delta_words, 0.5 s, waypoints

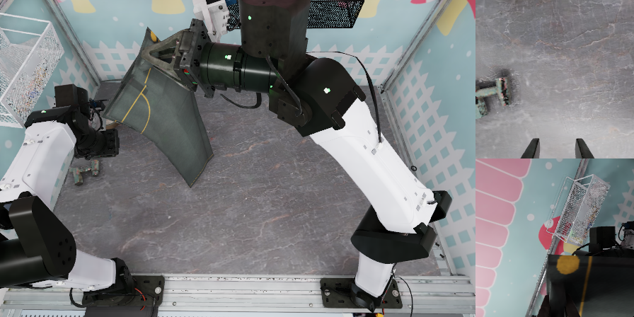R -121 267 323, -95 10 28, 20 92 34, 11. L -348 641 388, -4 94 33, 99 0 13, 31. Camera 781, 1 87 50, 100 -1 0

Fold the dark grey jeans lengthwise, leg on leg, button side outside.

R down 1 close 11 L right 0 open 1
